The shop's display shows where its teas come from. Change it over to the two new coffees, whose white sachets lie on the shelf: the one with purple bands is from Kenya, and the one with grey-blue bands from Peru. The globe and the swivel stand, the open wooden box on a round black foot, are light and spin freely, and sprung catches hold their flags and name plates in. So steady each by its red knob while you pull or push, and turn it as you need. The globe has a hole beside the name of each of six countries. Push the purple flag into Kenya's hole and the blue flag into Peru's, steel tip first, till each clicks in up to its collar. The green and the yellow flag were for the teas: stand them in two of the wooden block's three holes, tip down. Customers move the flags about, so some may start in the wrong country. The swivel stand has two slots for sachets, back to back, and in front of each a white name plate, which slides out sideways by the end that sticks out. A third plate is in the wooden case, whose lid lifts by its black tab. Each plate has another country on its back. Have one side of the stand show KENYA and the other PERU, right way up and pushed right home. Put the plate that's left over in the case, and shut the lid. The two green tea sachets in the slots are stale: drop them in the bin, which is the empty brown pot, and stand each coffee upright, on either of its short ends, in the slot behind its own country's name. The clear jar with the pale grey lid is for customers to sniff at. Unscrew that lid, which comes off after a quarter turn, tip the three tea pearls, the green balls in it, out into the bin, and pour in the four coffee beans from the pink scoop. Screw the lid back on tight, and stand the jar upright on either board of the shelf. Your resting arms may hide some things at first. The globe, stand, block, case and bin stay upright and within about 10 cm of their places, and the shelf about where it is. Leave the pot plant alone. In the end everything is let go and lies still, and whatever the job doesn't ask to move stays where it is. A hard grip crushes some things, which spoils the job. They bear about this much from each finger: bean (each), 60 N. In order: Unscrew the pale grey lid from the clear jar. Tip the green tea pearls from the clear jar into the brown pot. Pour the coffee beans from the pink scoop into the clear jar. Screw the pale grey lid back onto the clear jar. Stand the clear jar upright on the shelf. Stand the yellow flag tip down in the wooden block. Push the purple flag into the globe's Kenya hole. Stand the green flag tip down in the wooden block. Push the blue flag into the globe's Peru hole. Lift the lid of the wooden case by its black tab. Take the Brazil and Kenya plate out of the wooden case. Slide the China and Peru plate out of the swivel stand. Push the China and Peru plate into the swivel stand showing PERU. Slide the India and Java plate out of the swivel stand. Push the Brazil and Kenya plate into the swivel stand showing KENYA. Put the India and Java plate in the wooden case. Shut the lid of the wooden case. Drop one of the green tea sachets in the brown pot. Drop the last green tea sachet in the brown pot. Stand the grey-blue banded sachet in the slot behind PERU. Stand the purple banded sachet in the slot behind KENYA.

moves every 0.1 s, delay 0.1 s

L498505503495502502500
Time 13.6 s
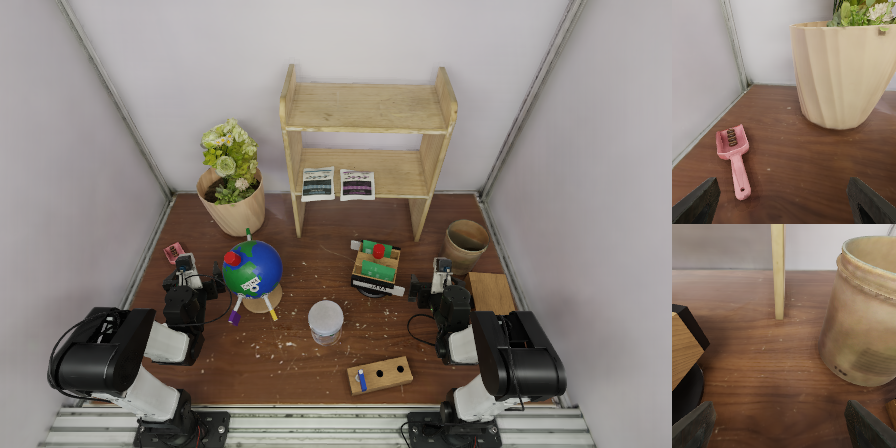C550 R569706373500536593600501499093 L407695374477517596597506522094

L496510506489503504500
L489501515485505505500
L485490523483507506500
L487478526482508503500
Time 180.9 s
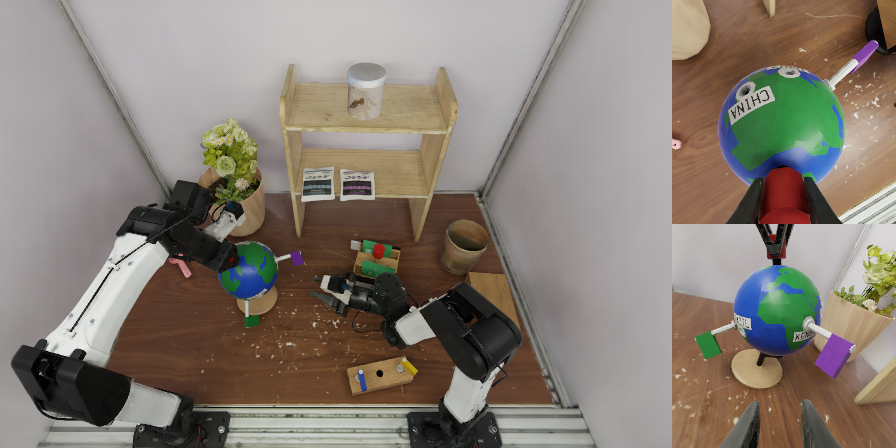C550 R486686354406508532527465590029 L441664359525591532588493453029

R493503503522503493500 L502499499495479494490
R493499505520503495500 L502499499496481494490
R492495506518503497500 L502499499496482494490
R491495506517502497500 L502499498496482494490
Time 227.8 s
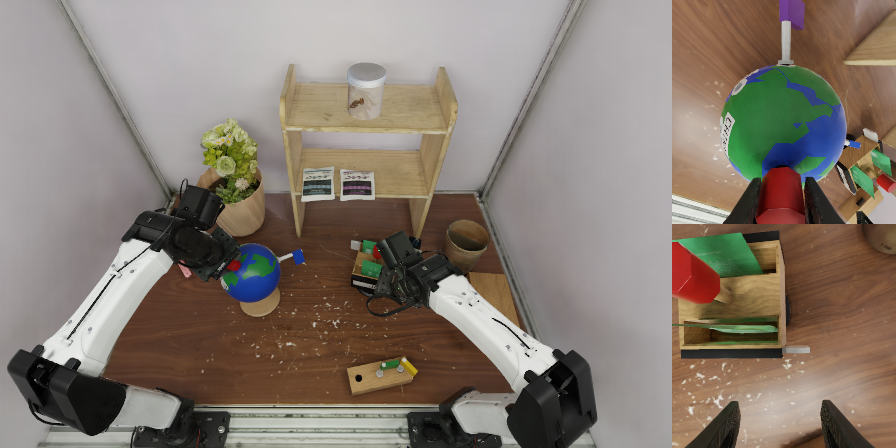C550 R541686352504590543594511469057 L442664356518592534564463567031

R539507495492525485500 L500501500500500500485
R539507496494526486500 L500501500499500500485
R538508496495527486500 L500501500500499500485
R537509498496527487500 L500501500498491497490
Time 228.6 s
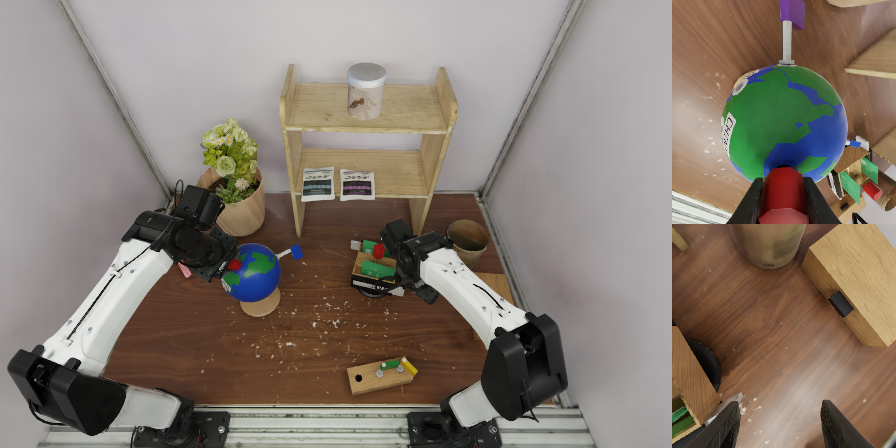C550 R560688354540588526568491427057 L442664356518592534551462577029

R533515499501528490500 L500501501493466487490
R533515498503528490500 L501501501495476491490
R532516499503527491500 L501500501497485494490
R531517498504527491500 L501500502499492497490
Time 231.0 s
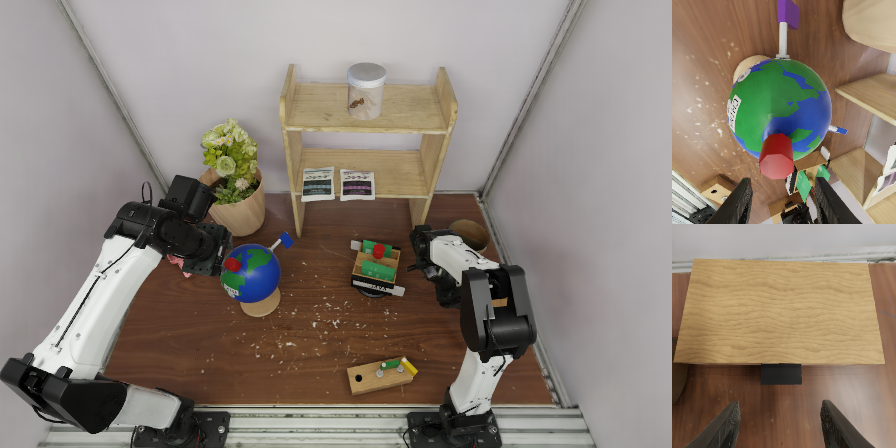C550 R588705355564577494492499400057 L441655354519592534517463591047

L496501497
L496501496
L497501496
L497501496
L497501497
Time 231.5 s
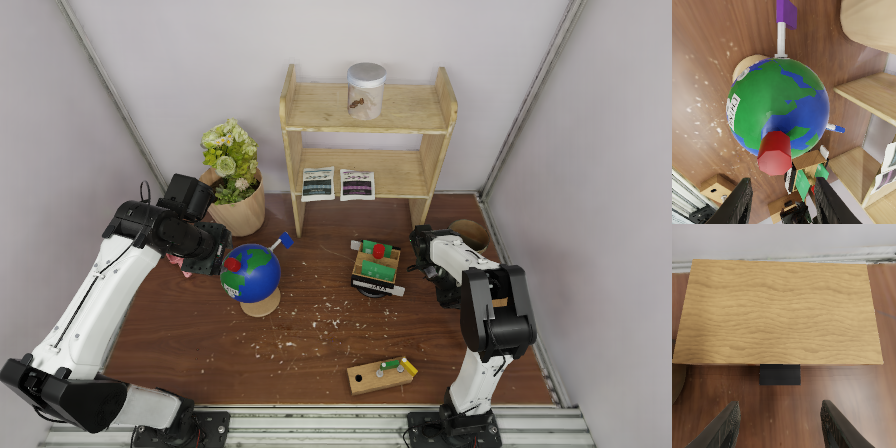C550 R589705354564576493492498400057 L441655353518592534517463591047

L497501498
L498500499
hold
hold
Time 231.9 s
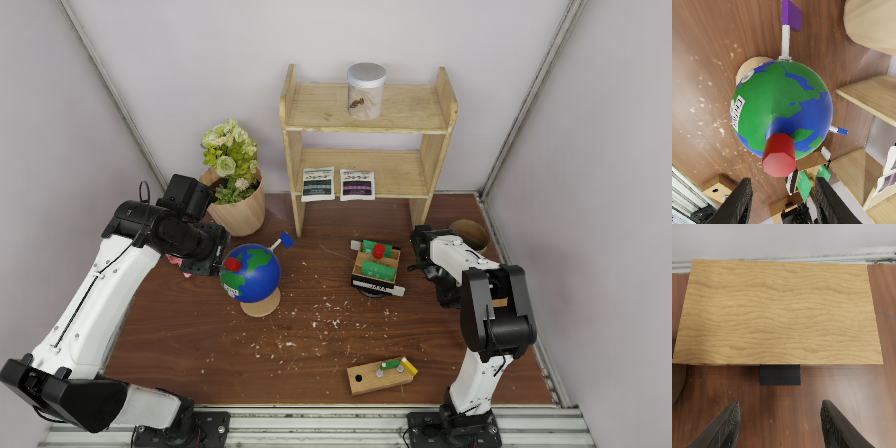C550 R589705354564576493492498400057 L440655353518593533517464592047

hold
hold
R503504503
R506509505502499500500
R511515505
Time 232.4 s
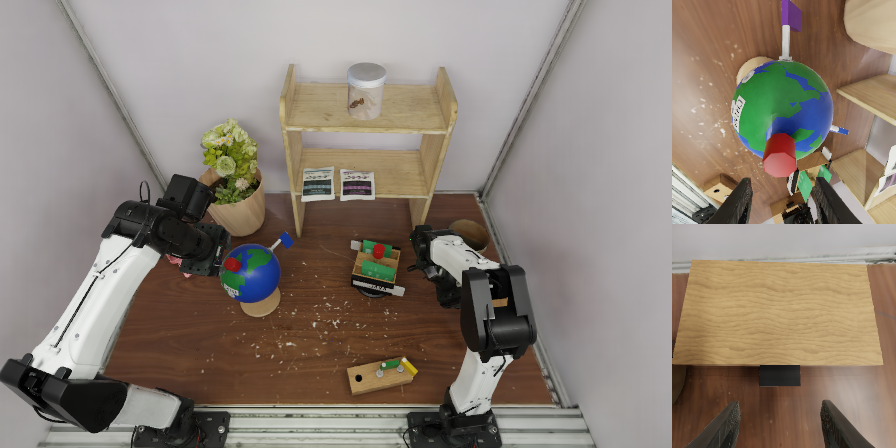C550 R589705354564577493491498400057 L440655353518593533518464592047

R513519504503499500500
R513517503502499500500
R511515502
R507510504
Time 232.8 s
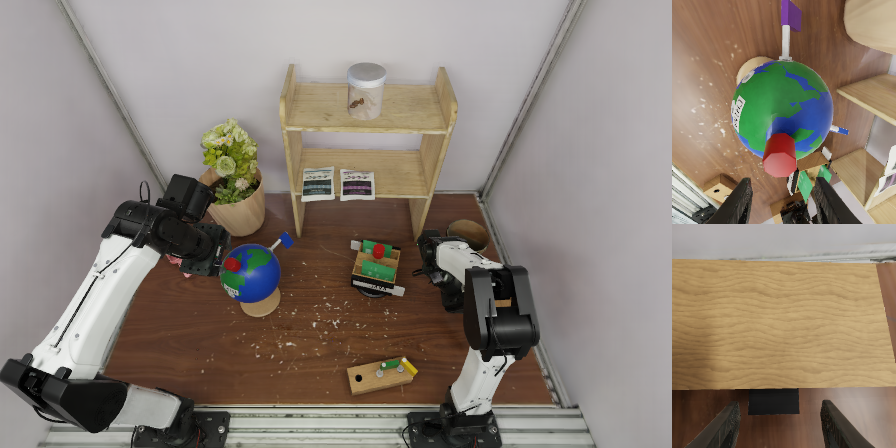C550 R593710353563577492490498400057 L440655353518593533518464592047

R503506505
R501501507
R500500506
R500500505502499499495
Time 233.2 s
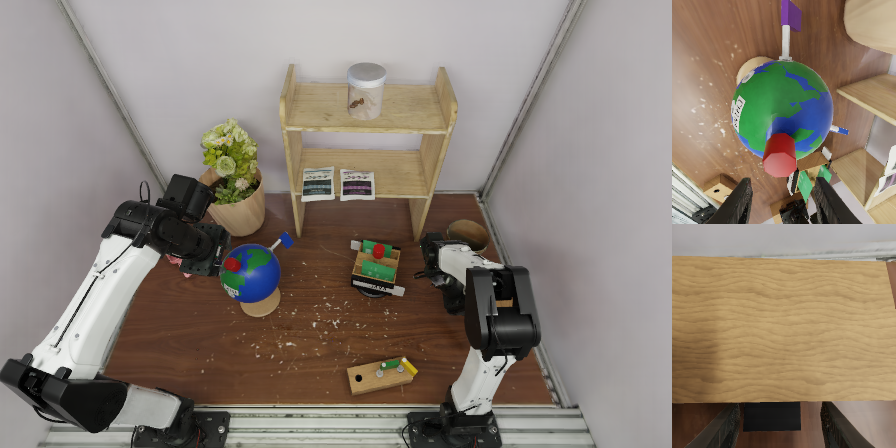C550 R594712353563577493491498400057 L440655353518593533518464592047

R500500505502500499495
R500500504501500499495
R500500503501500499495
R500500502501500499495
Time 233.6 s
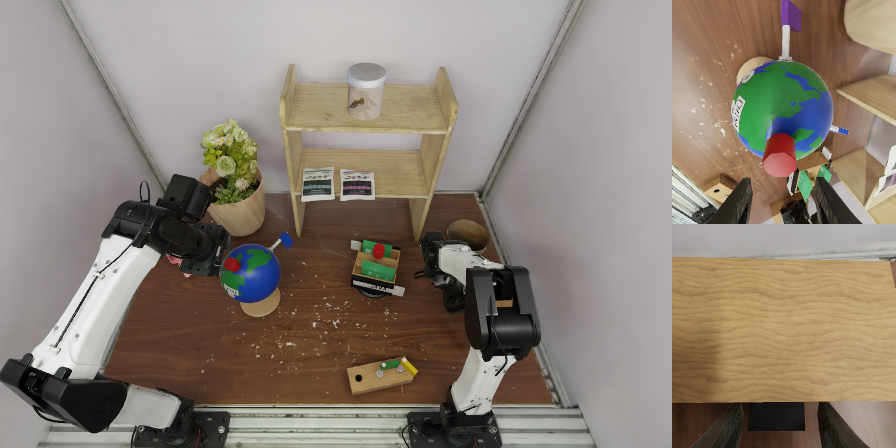C550 R594712353564577494491499400052 L440655353518593533518464592047

R500501502500500499495
R500501501500500500495
R500501500500500500495
R500501500500500500495
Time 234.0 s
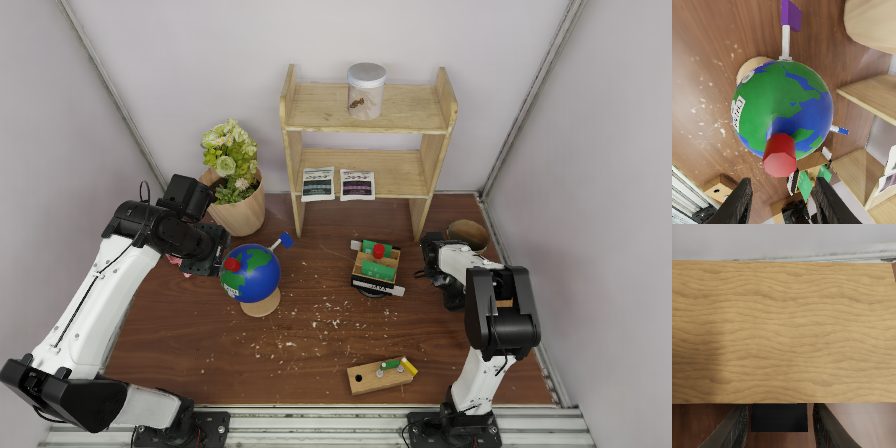C550 R595712354564576494491500400045 L440655353518593533518464592047

R499501500500500500495
R500501499499500500495
R500501499499500500495
R500501499499500500495
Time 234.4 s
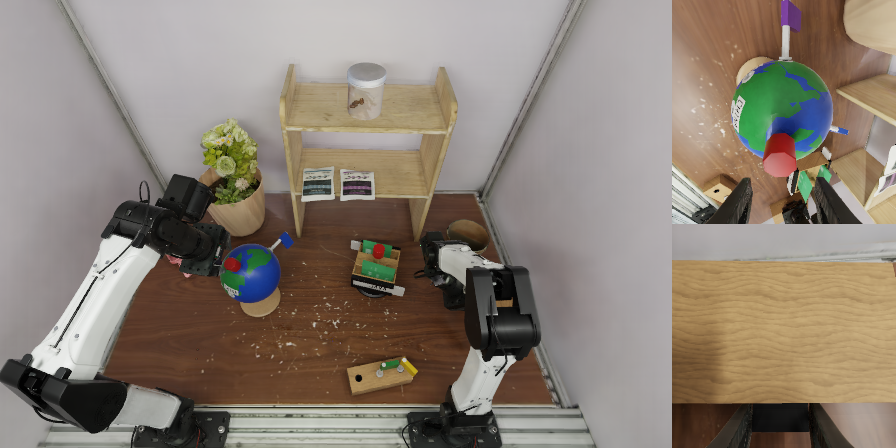C550 R595712354564576495491500400038 L440655353518593533518464592047

R500501499499500500495
R500500499499500500495
R500500499500500500495
R500500499499500500495
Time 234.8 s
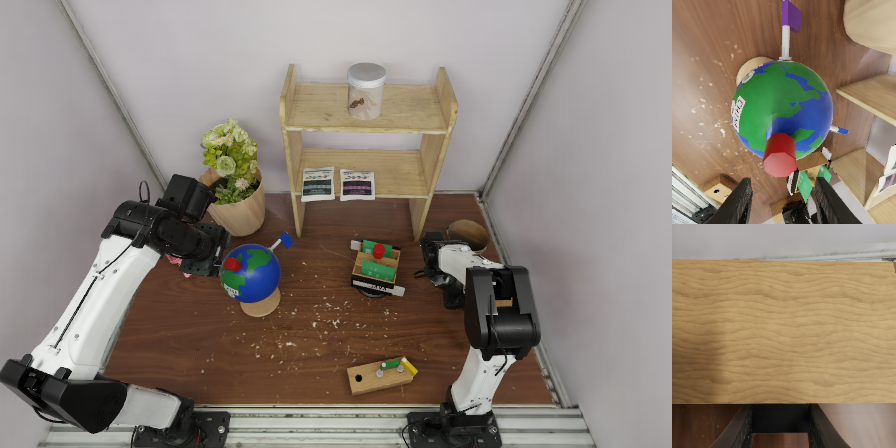C550 R595712354564576494491500400036 L440655353518593533518464592047

R503492497498500498509
R506484495497500496500
R512470494496499493500
R518457494496499490500
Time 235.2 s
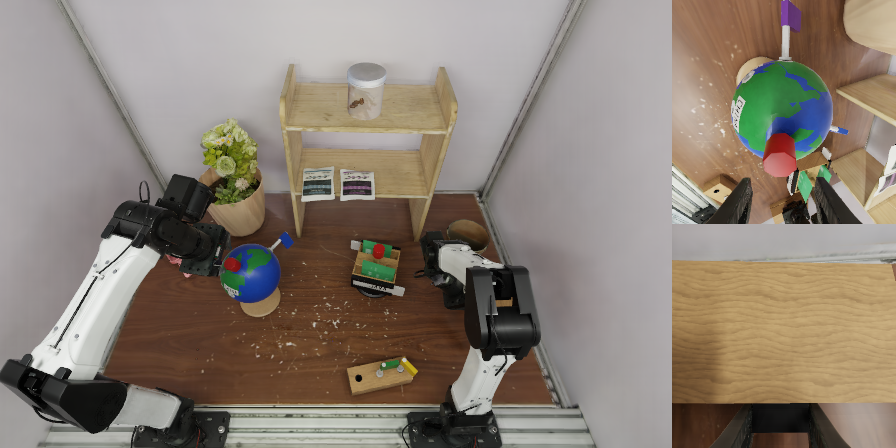C550 R595711354565576494491499400036 L440655353518593533518464592047

R526451495497498488500
R534446496499498487500
R542447497501498485500
R547450499501498484500
